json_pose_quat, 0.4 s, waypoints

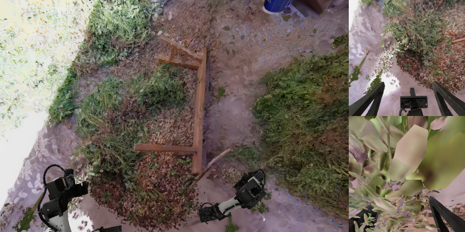R 151 -610 66, 12 6 -99, -59 81 -3, 94. L 282 401 436, 46 -1 -89, -2 -100 0, 94. Camera 70 -101 1520, 44 -8 -89, -18 -98 0
{"right": {"position": [0.151, -0.610, 0.066], "rotation": [0.066, -0.309, 0.949, 0.008], "gripper": 0.094}, "left": {"position": [0.282, 0.401, 0.436], "rotation": [0.005, 0.971, -0.009, 0.238], "gripper": 0.094}}

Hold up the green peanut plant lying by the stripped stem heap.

{"right": {"position": [0.149, -0.602, 0.065], "rotation": [0.066, -0.310, 0.948, 0.022]}}
